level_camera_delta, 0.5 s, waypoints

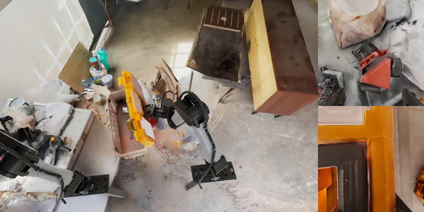R -110 904 490, -93 25 27, 28 95 10, 52. L -711 842 308, -18 89 42, 88 -5 48, 70. Camera 916, -1 87 50, 100 2 0

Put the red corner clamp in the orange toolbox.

R500500500500500500460 L494543517498499498499
